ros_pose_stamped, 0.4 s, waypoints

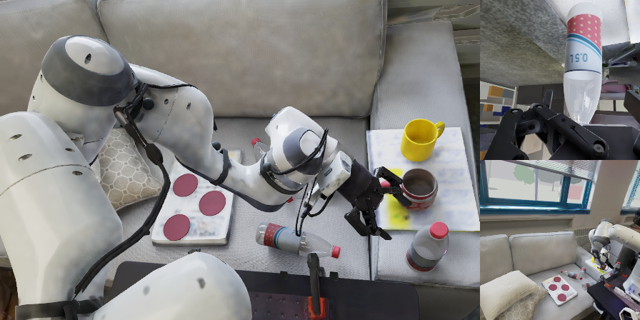R 337 -287 237, -41 -70 -58, 88 -47 -5, 84. Camera 0 -212 1069, 48 30 -82, 15 -95 -26
pose: {position: {x: 0.3366, y: -0.2875, z: 0.2374}, orientation: {x: 0.756, y: 0.469, z: -0.403, w: 0.214}}
gripper: {position: 0.0842}

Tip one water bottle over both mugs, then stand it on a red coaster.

pose: {position: {x: 0.3391, y: -0.2943, z: 0.2338}, orientation: {x: 0.775, y: 0.452, z: -0.383, w: 0.221}}
